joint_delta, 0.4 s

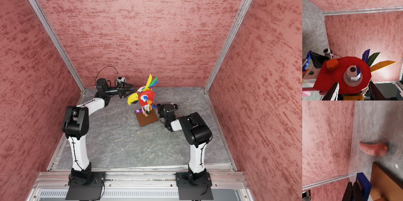R joints 20 113 48 48 -2 91, 477 -118 104, 88 37 -30, -28 -11 -95, 0. L joints -7 121 86 40 72 -92, 485 69 273, 15 -99 2, -6 1 100, 44. Camera -124 -60 889, 64 0 -77, 0 -100 0

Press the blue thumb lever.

R506531479548506502500
